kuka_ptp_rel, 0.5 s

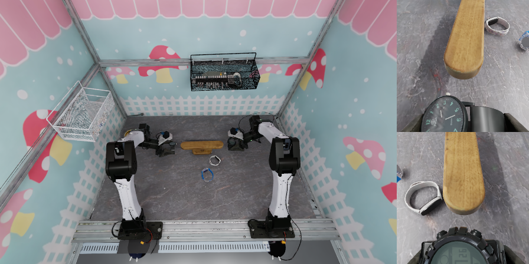R joints 1 129 101 -60 -51 -86, 435 -164 76, 1 77 -64, 100 -1 -1, 70. L joints 4 122 85 -47 59 81, 417 191 72, 11 -85 -51, -99 -16 5, 74. Camera -112 34 888, 62 0 -78, -1 -100 0

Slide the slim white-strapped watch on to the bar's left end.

R: GRIP(60.0)
L: PTP_REL {A1 -0.12, A2 2.95, A3 2.93, A4 -0.48, A5 3.16, A6 1.50}
L: GRIP(62.9)
